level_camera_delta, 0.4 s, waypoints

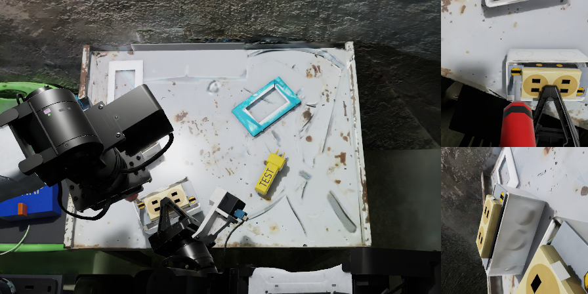R -117 786 158, -43 32 84, 42 90 -13, 0. L -165 671 160, 2 100 1, 91 -2 40, 22. Camera 1504, -3 95 31, 100 3 0

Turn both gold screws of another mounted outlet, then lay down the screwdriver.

R502507500499500497500 L499507499499499502489
